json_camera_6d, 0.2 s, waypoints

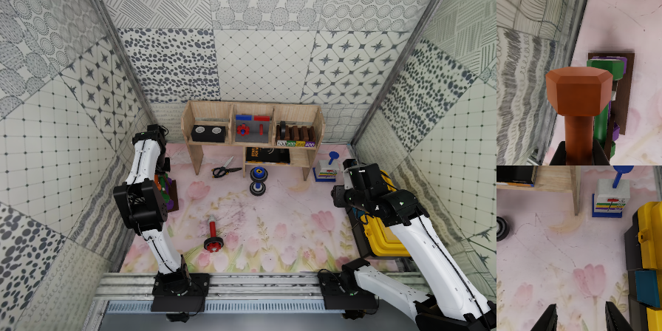R 318 97 703, -1 2 100, 100 -1 1, 42. L -395 38 860, -39 51 77, 89 0 45, 20. Camera 881, 1 -62 -78
{"right": {"position": [0.318, 0.097, 0.703], "rotation": [-0.006, -1.000, 0.018, 1.000, -0.006, 0.013], "gripper": 0.042}, "left": {"position": [-0.395, 0.038, 0.860], "rotation": [-0.227, -0.863, 0.451, 0.893, 0.000, 0.451], "gripper": 0.020}}

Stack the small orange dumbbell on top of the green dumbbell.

{"right": {"position": [0.318, 0.097, 0.703], "rotation": [-0.006, -1.000, 0.018, 1.000, -0.006, 0.012], "gripper": 0.043}, "left": {"position": [-0.402, 0.051, 0.872], "rotation": [-0.220, -0.836, 0.503, 0.783, 0.156, 0.601], "gripper": 0.000}}
